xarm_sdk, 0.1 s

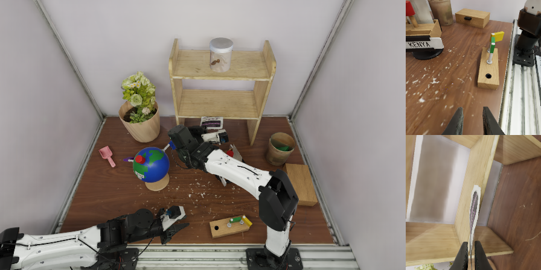R 416 -48 271, 90 -32 -28, -36 -21 -91, 7. L 101 26 120, 31 -85 -43, -94 -34 -1, 25. Camera -125 -42 883, 64 0 -77, 0 -100 0
right.set_servo_cartesian([415.6, -48.2, 271.4, -107.3, -18.0, -104.2])
right.set_gripper_position(59)
left.set_servo_cartesian([101.3, 25.9, 120.2, -179.1, -64.3, -70.9])
left.set_gripper_position(226)

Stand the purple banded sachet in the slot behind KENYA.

right.set_servo_cartesian([395.2, -54.8, 275.0, -118.0, -27.1, -93.2])
right.set_gripper_position(29)
left.set_servo_cartesian([101.5, 25.9, 120.5, -179.0, -64.3, -70.9])
left.set_gripper_position(232)
